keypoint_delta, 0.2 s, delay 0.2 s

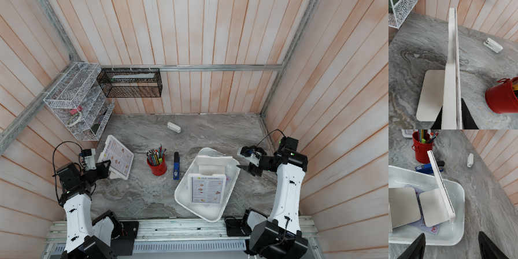R 202 629 347, -65 58 49, 39 -29 87, 66. L -431 711 374, 13 49 86, 96 -28 1, 15. Camera 883, -1 77 63, 100 1 0

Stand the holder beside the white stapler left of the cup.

R500500500498501496501498504 L501501497541492498464516498
